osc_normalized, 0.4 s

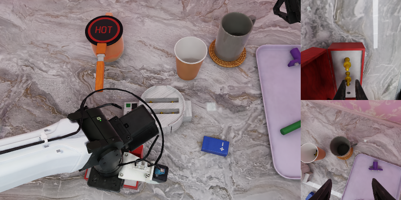R 438 -270 260, 52 18 -84, 33 -94 1, 64. L 149 97 52, 0 1 -100, -98 18 0, 15. Camera -5 1 723, 45 2 -89, 1 -100 -2

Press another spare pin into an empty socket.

[0.000, 0.000, 0.000, 0.000, 0.000, 0.000, -0.36, 0.001, 0.001, 0.003, -0.002, -0.003, 0.003, 0.66]
